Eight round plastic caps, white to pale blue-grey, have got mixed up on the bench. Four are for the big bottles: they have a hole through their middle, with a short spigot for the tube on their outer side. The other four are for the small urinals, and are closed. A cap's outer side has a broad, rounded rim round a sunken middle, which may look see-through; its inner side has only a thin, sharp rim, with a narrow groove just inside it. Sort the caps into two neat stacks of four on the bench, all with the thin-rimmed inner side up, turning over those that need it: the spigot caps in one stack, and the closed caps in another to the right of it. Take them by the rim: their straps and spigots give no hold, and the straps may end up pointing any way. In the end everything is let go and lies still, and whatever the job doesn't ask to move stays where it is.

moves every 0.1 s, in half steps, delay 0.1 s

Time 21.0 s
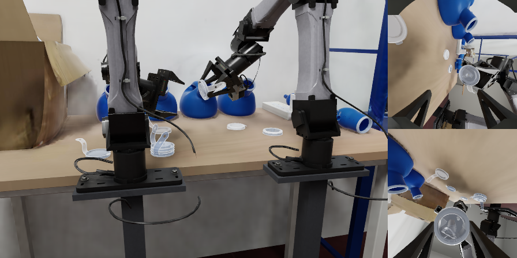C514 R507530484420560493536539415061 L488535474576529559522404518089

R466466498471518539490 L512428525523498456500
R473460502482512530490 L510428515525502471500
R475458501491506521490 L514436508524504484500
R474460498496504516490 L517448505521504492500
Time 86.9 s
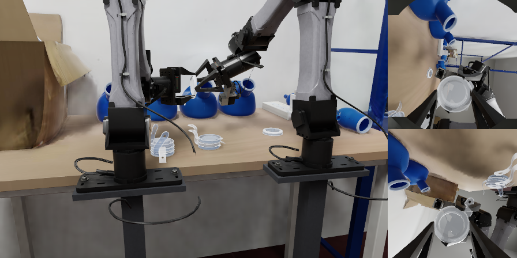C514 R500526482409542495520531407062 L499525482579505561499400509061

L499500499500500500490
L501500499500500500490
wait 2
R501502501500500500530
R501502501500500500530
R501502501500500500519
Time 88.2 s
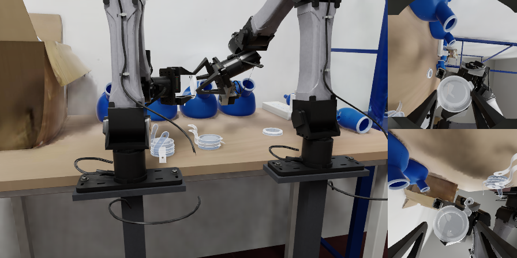C514 R501526483410542494521532408090 L498526482578505562499400510061

R582518510 L513528437
R565518499 L527520440506508500490
R552520489500492497500 L529510456507510510490
R545518485507486490500 L523504470509508520490
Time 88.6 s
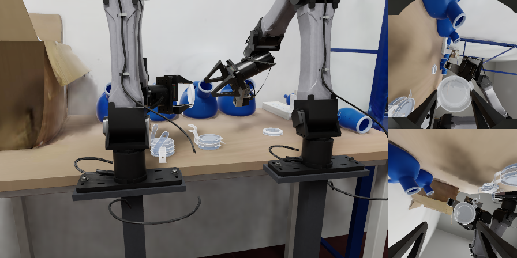C514 R512529487410544497519532407090 L498531474578507563499401513061

R551522488517482480500 L522510468506510534490
R559532490521480470500 L522522466502510547490
R563540489523478461500 L520542464493510554490
R565544487523476458500 L519554466486510558490
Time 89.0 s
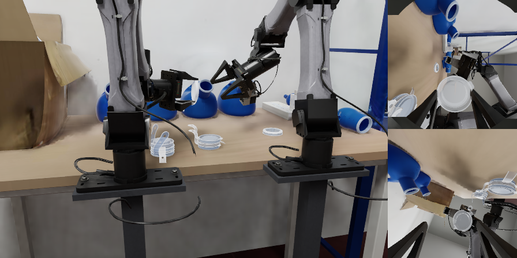C514 R518531487415552495530540413090 L501528470579513560513401504061

R566544489523476456500 L516558469484510560490
R568546490525478454500 L515558464484510563490
R569546491525478454500 L513556463484510563490
R571544493526478453500 L512550462487512563490
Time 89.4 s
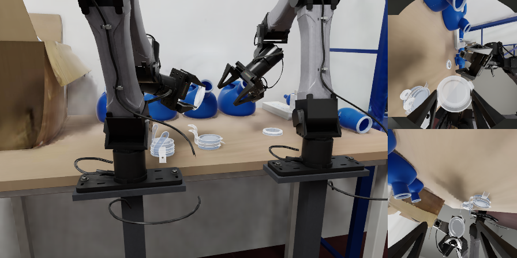C514 R526535487427569495547544424090 L504533467574535557540408505061

R573538493527478454500 L508544463490512562490
R575534494529478453500 L506538462493510562490
R575532494532478453500 L503534462496510562490
R576532493534478453500 L501528465496510562490
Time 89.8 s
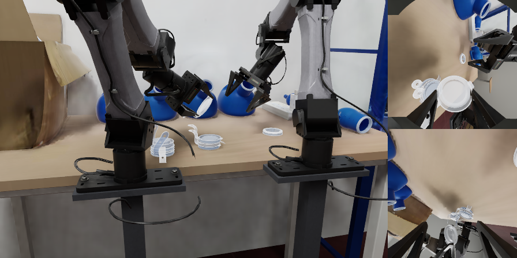C514 R534541488443582497564542436090 L507539462564558551564424505061

R576534498534478453500 L497524472497508561490
R576534504537478453500 L495520473498508562490
R577532510537478453500 L492522476497508564490
R578532511540478452500 L490526476494508564490
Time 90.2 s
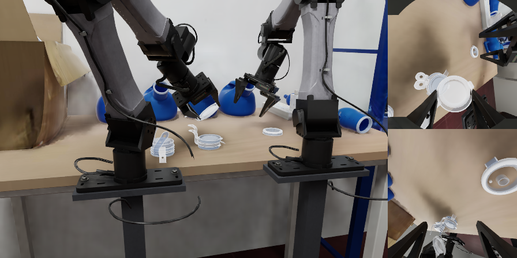C514 R543545487461592504579536451090 L510541457549573547583444500061

R578528517540478452500 L487528479494506564490
R577528518541478451500 L484526479497506564490
R573526523541478451500 L483522483497508564490
R570526523543480452500 L481518485497508564490
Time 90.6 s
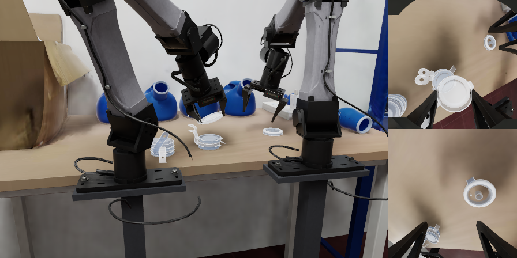C514 R551550486478597514591526466090 L512545454529585544595469496061

R563522527544480451500 L480516489497506558490
R556518529544480454500 L479514488498504551490
R546506530537486464500 L474508489499502538490
R536502532533488468500 L477510492498502526490
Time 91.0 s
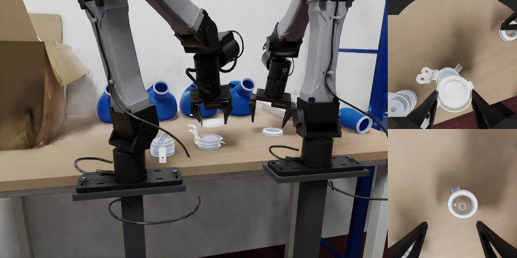C514 R558556486494596526597512479090 L512548454510589543599493492061

R528500532531492474500 L482512496498500517490
R525502524526492475500 L487516496496502513490
R520498519524496481500 L489512495497502511490
R517496519520498485500 L490506496499502510490
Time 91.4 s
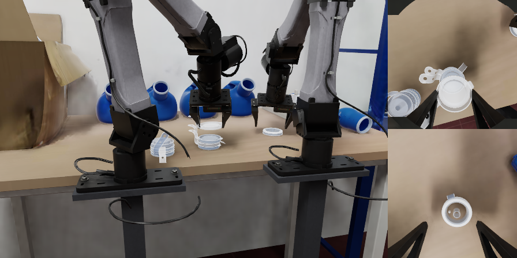C514 R560558488501594534599504486090 L510550454505590543600498492061

R515498520518502490500 L490504496500502508490
R514504517514502491500 L491504495499502507490
R513508512510502493500 L491504495499502507490
R511508508510502493500 L491504495499502507490
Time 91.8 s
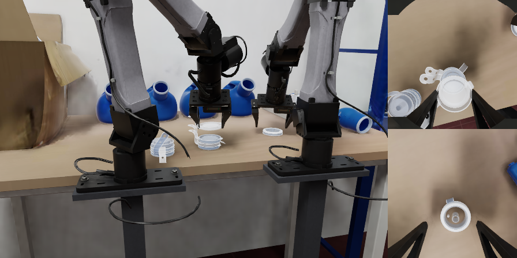C514 R561558490503592538599502488090 L510550454504590543600499492061

R513508504507504493500 L493504493499502507490
R513508501506504494500 L494504494497502506490
R513508501506504494500 L496504493497502506490
R513508501506504494500 L494504494
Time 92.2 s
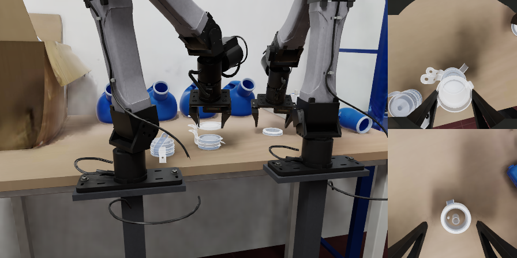C514 R561559490503592539599502488090 L510550454503590544600500492061

R511506503506504494500 L496504493
R507500504504502496500 L496502496
R504498504 L497500497
hold
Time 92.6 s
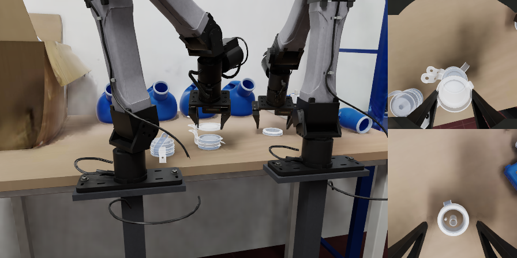C514 R562559490506591541599500487090 L509551453502590543600502491061

hold
hold
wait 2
R501512499 L505510513
R503524500 L508522524
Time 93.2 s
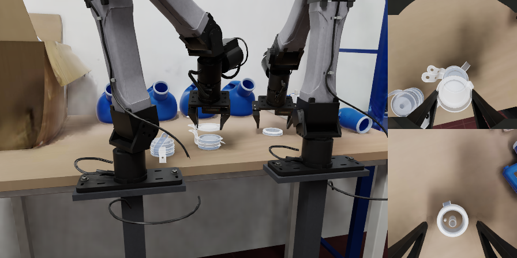C514 R562560491506591542599499487090 L509551453501590543600503491061

R503526500 L509530525
R501524501 L513526527504500493490
R500512506 L513514524507498490490
R500506506 L509510520507498490490
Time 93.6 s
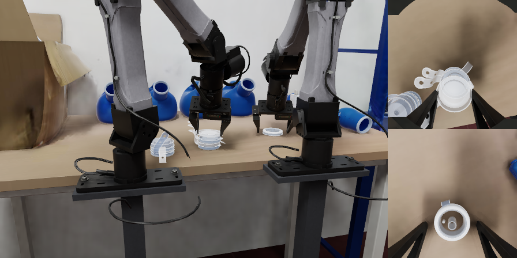C514 R563563490506591541599499487090 L510555454499591541599505490061

R500504506 L506510511504498493490
R500504503 L502510507503498494490
R500506500 L502510507503498494490
R500506500 L500508506503498494490
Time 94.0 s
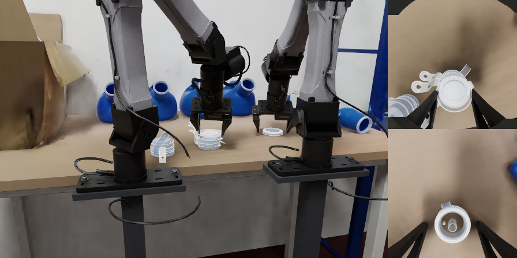C514 R562563490506591542599499487090 L510556455501591542599504490061

R500504500 L500508506503498494490
L500504506
R500500500499500501460 L503502506
R500500500499500501460 L504500504
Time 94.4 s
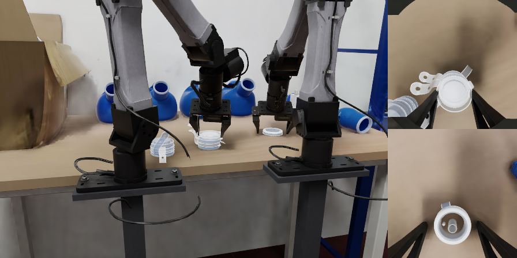C514 R562564490506591541599499487081 L510557456501590543600503491061

R500500500500500500480
R499500501500500500490
R499500501500500500490
R499500501500500500490
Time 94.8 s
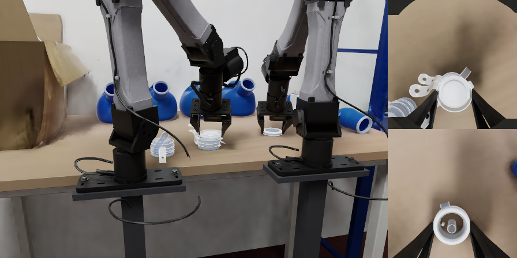C514 R562564490506591541599499487061 L510557456502590544600502491061

hold
hold
R499478504 L499500499499500501530
R500458508 L499500499499500501530
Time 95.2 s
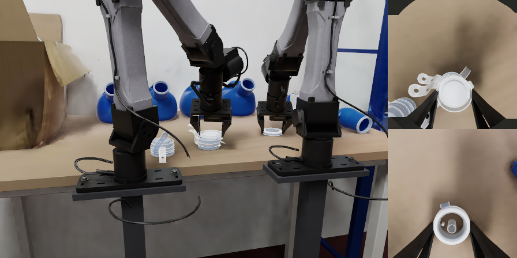C514 R562564490506591541599499487061 L511557456503590543600502491065

R492430511 L500480500499500501519
R483404514 L502460504
R470408505497506509490 L502430510
R457426490489510514490 L505404515
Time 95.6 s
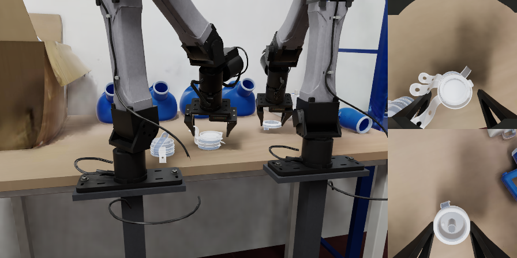C514 R561556494506591542599499488061 L510556456502590543600502491089

R464458477486512514490 L503412511
R457468470478516523490 L492430506500500489500
R448468470472520532490 L480450503498498482500
R436460477468524539490 L476454508498496468500
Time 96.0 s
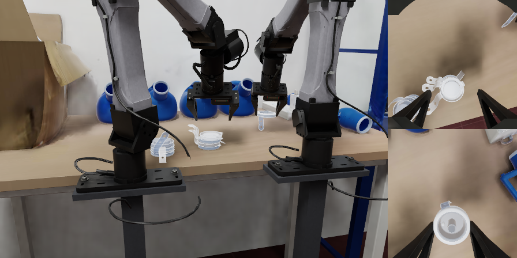C514 R557549493502593537599504483061 L511546460505590544600499492089

R429468473464526543490 L482456510499496458500
R427476460460526545490 L489464509500498450500
R426476456457526545490 L497466514503498445500
R424472458456526546490 L505462518506500442500
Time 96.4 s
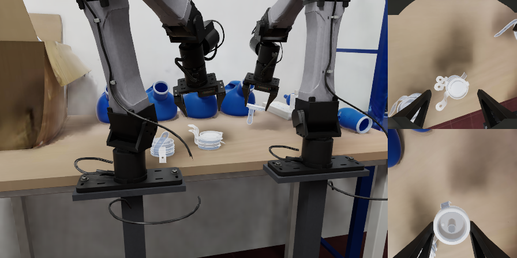C514 R548544494488596526594520472061 L504542462517589542598481500089

R423468462457526548490 L508456524509500439500
R423466459457526548490 L509452525513502437500
R421464458456526546490 L510450527514502436500
R420462459456526546490 L510448527514502436500
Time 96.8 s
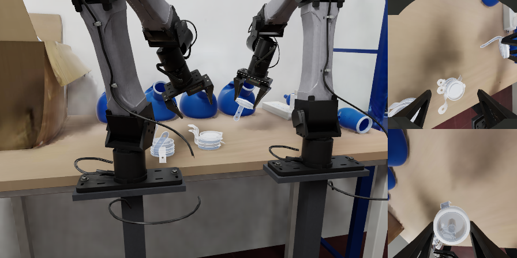C514 R539541492470594514584533458061 L500541465536582544590456508089

R420460462456526546490 L511444529517502436500
R421460461454526548490 L509442528517500436500
R420458462456526549490 L509440528516500435500
R420456465456526549490 L509438528516500435500
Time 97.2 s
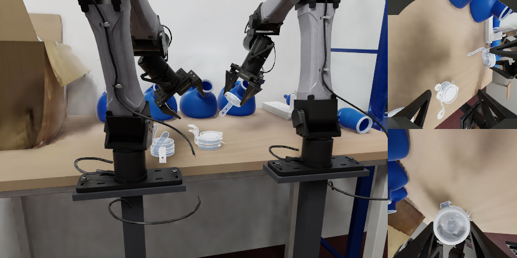C514 R529537490452588505571542443061 L497539468554569548574433512089

R419452466456526549490 L506438528516500435500
R419452469456526549490 L506446525514500436500
R419450472456524549490 L505446524514500436500
R422454475456524549490 L506444525516500437500
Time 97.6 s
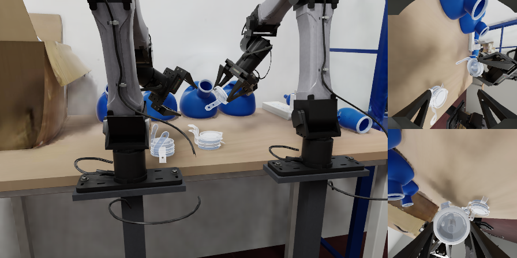C514 R520533487435576498554544428061 L494536472568550554551415515089

R423460476457524550490 L503438525519500437500
R430468475454524550490 L503436525519500437500
R437468476457522548490 L502432521520500442500
R452462484468518539490 L506432517522502457500
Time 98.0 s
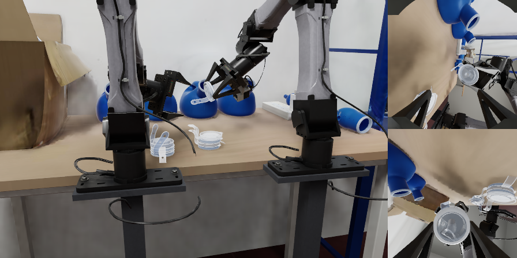C514 R511531485421561494536539415061 L493535475575529559522404519089

R457458487475514534490 L505428513523504467500
R460456487481510532490 L503432511523504473500
R463456484484508529490 L500446508518502476500
R470458482489504523490 L503460503514504483500
